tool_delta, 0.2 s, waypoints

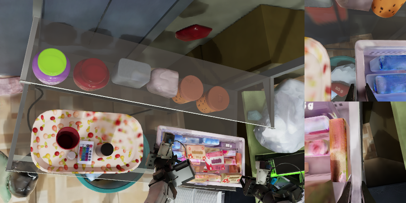R 828 1005 -48, -6 89 46, 99 12 -11, 16. L 447 1014 74, 15 71 68, 99 -11 -11, 17. Camera 1071, 38 90 22, 92 -39 0

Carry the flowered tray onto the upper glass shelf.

R503497482498502499499 L509502489497500497499
